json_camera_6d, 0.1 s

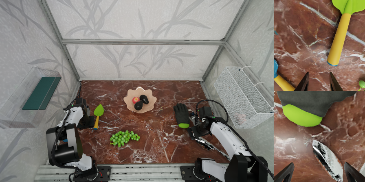R 383 270 851, 8 49 87, 95 -30 8, 93. L -316 237 880, -4 58 81, 98 -13 14, 37. Camera 893, 1 -64 -77
{"right": {"position": [0.383, 0.270, 0.851], "rotation": [-0.303, -0.820, 0.486, 0.950, -0.301, 0.084], "gripper": 0.093}, "left": {"position": [-0.316, 0.237, 0.880], "rotation": [-0.185, -0.803, 0.567, 0.982, -0.130, 0.137], "gripper": 0.037}}

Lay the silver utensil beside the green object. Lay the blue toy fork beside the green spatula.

{"right": {"position": [0.413, 0.292, 0.824], "rotation": [-0.457, -0.743, 0.489, 0.877, -0.469, 0.107], "gripper": 0.053}, "left": {"position": [-0.342, 0.251, 0.857], "rotation": [-0.276, -0.849, 0.450, 0.957, -0.197, 0.214], "gripper": 0.048}}
